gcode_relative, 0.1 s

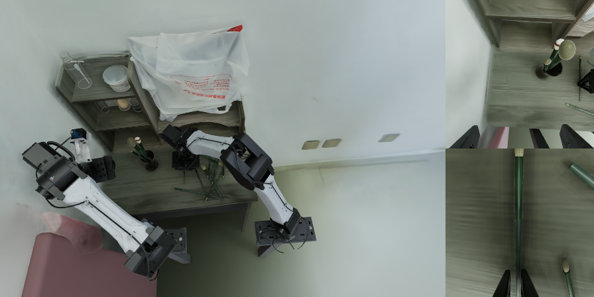R 271 129 15, 0 24 -97, -1 -97 -24, 12. L 186 341 274, 56 5 -83, 9 -100 0, 78. Camera -152 -14 965, 47 -2 -88, -8 -100 -2

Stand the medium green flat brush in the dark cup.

T1 G91 G1 X-0.4 Y-0.7 Z-0.2 A-0.2 B0.0 C0.1 S29.4
T2 G91 G1 X0.0 Y0.0 Z0.0 A0.0 B0.0 C0.0 S78.4
